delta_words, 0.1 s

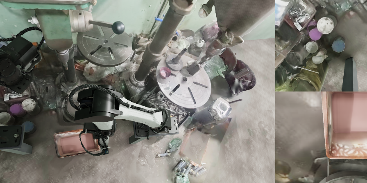R 56 940 169, -7 100 4, -97 -6 -22, 44. L -281 646 284, -19 96 21, 89 26 -38, 35. Camera 1100, 25 88 41, 96 -27 0

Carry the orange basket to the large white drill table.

R right 9 down 10 near 10 tipnear 1 ccw 4 tipright 2 close 1 L left 4 down 5 near 6 ccw 1 tipleft 2 close 1
